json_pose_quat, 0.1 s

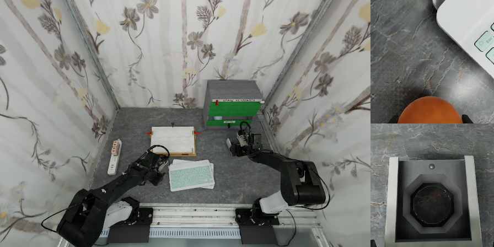R 365 -284 52, 60 11 -79, 19 -98 1, 94. L 193 200 29, 26 -21 -94, -62 -79 1, 50. Camera -107 61 878, 63 -1 -78, 0 -100 2
{"right": {"position": [0.365, -0.284, 0.052], "rotation": [0.028, -0.942, -0.092, -0.321], "gripper": 0.094}, "left": {"position": [0.193, 0.200, 0.029], "rotation": [0.060, 0.932, -0.320, 0.158], "gripper": 0.050}}

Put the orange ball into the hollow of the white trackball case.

{"right": {"position": [0.366, -0.285, 0.046], "rotation": [0.041, -0.897, -0.086, -0.432]}, "left": {"gripper": 0.046}}
